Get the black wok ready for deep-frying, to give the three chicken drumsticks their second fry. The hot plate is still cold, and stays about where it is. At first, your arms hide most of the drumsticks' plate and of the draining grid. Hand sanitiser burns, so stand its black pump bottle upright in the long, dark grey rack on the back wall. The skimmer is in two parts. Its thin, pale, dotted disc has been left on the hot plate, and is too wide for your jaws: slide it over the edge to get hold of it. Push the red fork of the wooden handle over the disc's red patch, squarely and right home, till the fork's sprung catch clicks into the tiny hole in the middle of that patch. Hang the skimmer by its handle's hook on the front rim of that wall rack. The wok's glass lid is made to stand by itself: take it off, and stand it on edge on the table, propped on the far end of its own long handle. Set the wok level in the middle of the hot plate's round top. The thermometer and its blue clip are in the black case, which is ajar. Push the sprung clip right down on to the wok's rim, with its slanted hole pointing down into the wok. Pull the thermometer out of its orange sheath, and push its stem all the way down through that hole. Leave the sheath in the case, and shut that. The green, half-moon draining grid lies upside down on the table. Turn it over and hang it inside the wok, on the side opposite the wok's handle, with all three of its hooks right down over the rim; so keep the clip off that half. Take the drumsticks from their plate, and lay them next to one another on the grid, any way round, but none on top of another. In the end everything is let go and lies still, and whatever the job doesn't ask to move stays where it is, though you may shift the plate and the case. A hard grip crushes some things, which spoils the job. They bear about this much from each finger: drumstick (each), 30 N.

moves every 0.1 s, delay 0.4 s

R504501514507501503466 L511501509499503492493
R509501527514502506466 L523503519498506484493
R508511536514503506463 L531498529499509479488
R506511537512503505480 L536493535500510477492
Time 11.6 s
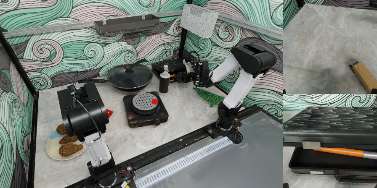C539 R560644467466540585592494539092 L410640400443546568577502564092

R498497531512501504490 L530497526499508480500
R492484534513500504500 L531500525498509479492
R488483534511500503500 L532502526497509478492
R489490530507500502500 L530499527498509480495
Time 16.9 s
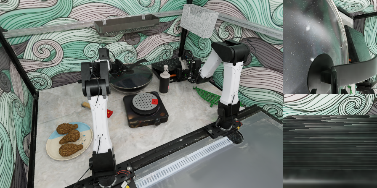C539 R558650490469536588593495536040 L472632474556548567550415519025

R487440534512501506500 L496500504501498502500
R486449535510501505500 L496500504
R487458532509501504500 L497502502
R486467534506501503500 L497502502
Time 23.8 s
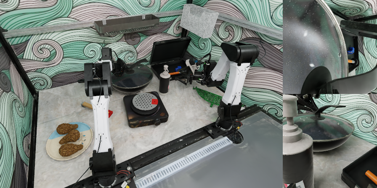C539 R554640459407511536534484593080 L474632478555547569551416517007

R505524477488494499500 L500505498
R505524477488495499500 L500505498
R505523478488495500500 L500505498
R505523477488495500500 L500505498
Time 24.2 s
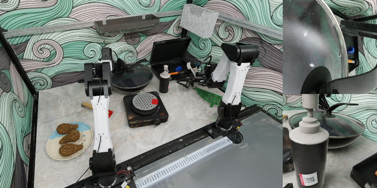C539 R554642455405511530528484595083 L474632478555547569551416517007

R504521480489496500500 L500505498
R504519482489497500500 L500505498
R503517484489498500500 L500505498
R503517485489498500500 L500505498
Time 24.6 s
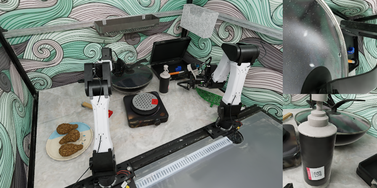C539 R555645452404512526525485596083 L474632478555547569551416517007

R503516485489498500500 L500505498
R503516485489498500500 L500505498
R503514487490498500500 L500505498
R502510492492499500500 L500505498
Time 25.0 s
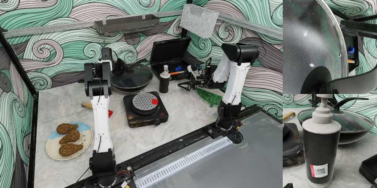C539 R555646451404513525524485596083 L474632478555547569551416517007

R501505495495499500500 L500505498
R500502498 L500505498
L500505498
L500505498
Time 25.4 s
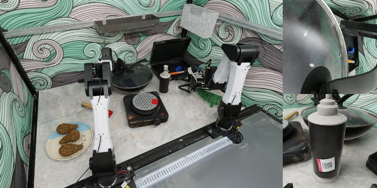C539 R556648448404514523522491597083 L474632478555547569551416517007

L500505498
L500505498
L500505498
L500505498
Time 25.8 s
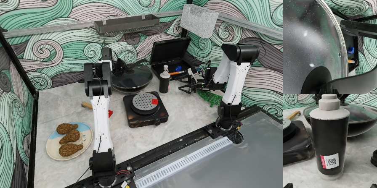C539 R556650447404515522522495598083 L474632478555547569551416517007

L500505498
L499505498
L500505498
L500505498
R485495502502500503500 L500494496497500500494
R471491503503501506500 L501483493495500499494
R469491503502501507500 L501480492494500499494
R479490504501502505500 L497467488496501501495
R493487508503505504500 L493454484498501503495
R498490508503505502500 L492450484501501503495
R490495510501505501500 L488445474503503506495
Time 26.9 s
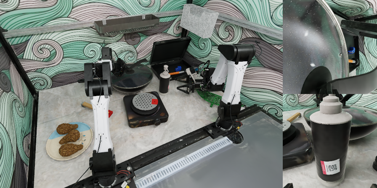C539 R550650446403512519519496598083 L474632477554549568552417519006

R481500512499506500500 L482440465505504510495
R472502515498507500500 L477436457507505513495
R479502514498506500500 L481436468510505511495
R489500513499507500500 L488437481513505507495
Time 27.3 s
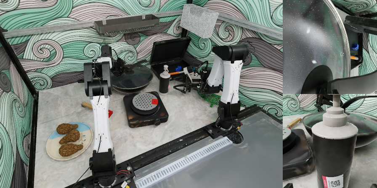C539 R548647447403509522521493597083 L473632475554554564554419523006

R487500510500505501500 L490434481515506508495
R478501507500502501500 L488430475516507510495
R479501505 L491430477516508509495
R477501505500500501500 L489428473516509511495
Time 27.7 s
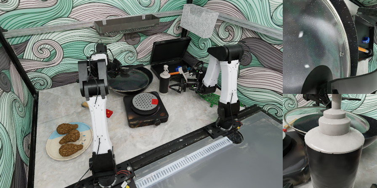C539 R541648449403509523523494597083 L466631464549564559561426529006

R484500506 L493431482518508510495
R488500505 L488430477518509513495
R494500504 L481428474519510517495
R497500504499503500500 L484432480518509515495
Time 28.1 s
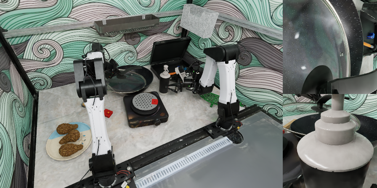C539 R536648449403509522521494598083 L463628457548567557565430529006

R497500504 L480434478518509516495
R497500504 L474436478519510519495
R497499503 L468435476520511524495
R497499503 L469439479519510523495
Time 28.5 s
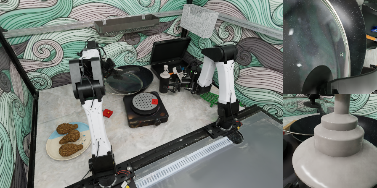C539 R533649450403509521521494598083 L458623449544571555573436523006

R498499502 L464442479518510526495
R499499502 L461446480518511529495
L468449484516510526495
L463450479515510529495
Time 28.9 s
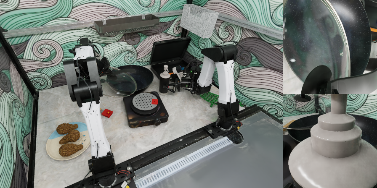C539 R533649450403509522522494597083 L451618443540573555582444515006

L459449477514510531495
L467447484516509527495
L464445483516509529495
L462445482516510532495
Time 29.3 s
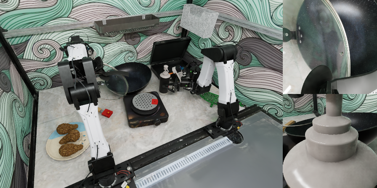C539 R533648451403509523523494597083 L444615439535576556589455507006

L469448487515509528495
L463447485516508529495
L461444483517509530495
L470443488518508526495
